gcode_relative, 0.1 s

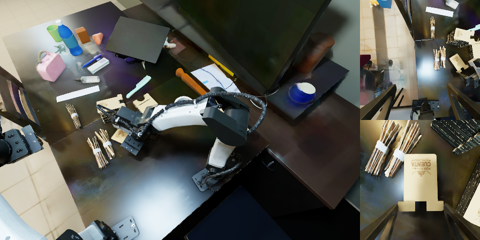R 275 -4 65, 36 23 -91, 54 -84 0, 88. L 273 278 303, 47 0 -89, 3 -100 2, 94. Camera -111 23 767, 45 -29 -85, -53 -85 1

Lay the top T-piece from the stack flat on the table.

T1 G91 G1 X-3.4 Y0.2 Z-10.2 A0.2 B-0.1 C-3.3 S76.5
